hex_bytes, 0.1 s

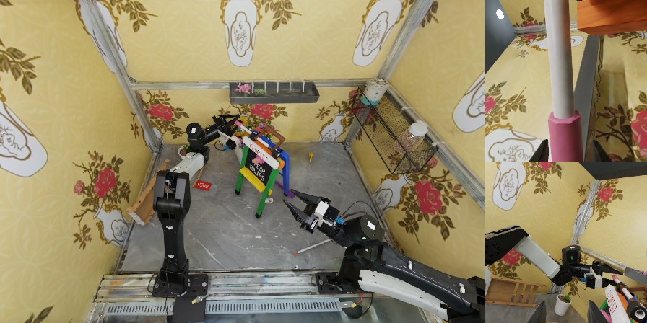R 127 494 288, -81 -35 47, 58 -34 75, 34. L -29 519 672, 88 -26 39, 19 96 20, 36. Camera 889, -1 76 65, 100 1 0

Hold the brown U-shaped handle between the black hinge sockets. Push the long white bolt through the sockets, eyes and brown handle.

7488B78317477778B6A2B8008008008008008009E2
